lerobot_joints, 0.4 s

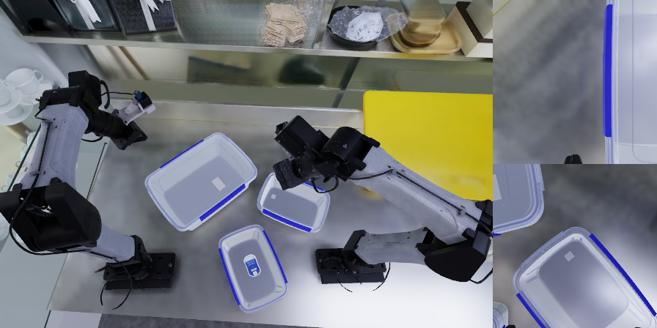R joints 50 73 76 -72 10 24, 197 -120 227, 36 15 -92, 41 -91 1, 70. L joints 10 88 84 -72 26 56, 322 292 219, 29 -39 -88, -76 -65 3, 0. Camera -120 13 837, 49 -2 -87, -3 -100 1
{"right_j1.pos": 50.0, "right_j2.pos": 73.3, "right_j3.pos": 75.6, "right_j4.pos": -71.6, "right_j5.pos": 9.9, "right_j6.pos": 23.6, "right_grip.pos": 74, "left_j1.pos": 10.0, "left_j2.pos": 88.0, "left_j3.pos": 84.1, "left_j4.pos": -72.1, "left_j5.pos": 25.6, "left_j6.pos": 55.9, "left_grip.pos": 0}

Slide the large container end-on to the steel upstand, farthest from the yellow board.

{"right_j1.pos": 61.2, "right_j2.pos": 81.4, "right_j3.pos": 76.0, "right_j4.pos": -66.1, "right_j5.pos": 12.7, "right_j6.pos": 30.5, "right_grip.pos": 74, "left_j1.pos": 7.3, "left_j2.pos": 96.2, "left_j3.pos": 86.1, "left_j4.pos": -72.4, "left_j5.pos": 30.9, "left_j6.pos": 72.0, "left_grip.pos": 0}
